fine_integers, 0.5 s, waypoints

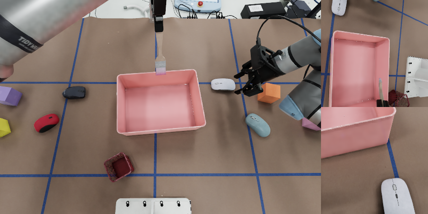R 547 -342 77, 2 44 -90, 99 -16 -5, 74. L 571 -21 355, -52 -5 -85, -85 -11 52, 6. Camera 228 -18 684, 34 -1 -94, -1 -100 1
54733,-34211,7663,-21206,-17917,-4411,7360,57120,-2074,35496,20171,-17883,-5130,608

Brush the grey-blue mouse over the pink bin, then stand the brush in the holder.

39522,-44059,6119,-27638,-12655,-1408,7357,57117,-2009,35452,20192,-17940,-5113,0
